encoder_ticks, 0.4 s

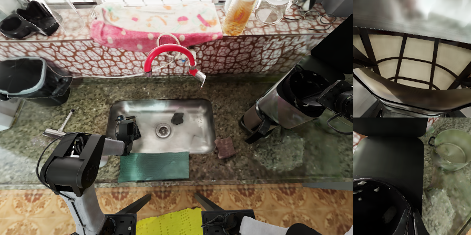R joints -33 97 107 -55 4 9, 377 -490 325, 56 -44 -70, -66 -74 -7, 8. L joints -7 131 50 24 -17 -22, 422 233 -101, 55 23 -80, 35 -94 -3, 74. Camera 172 -26 679, 39 -2 -92, -3 -100 1
1678,3151,3267,1423,2093,2149,8,1972,3536,2615,2316,1855,1798,74

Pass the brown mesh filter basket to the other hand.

1682,3153,3260,1421,2097,2153,0,1972,3537,2618,2315,1855,1798,32
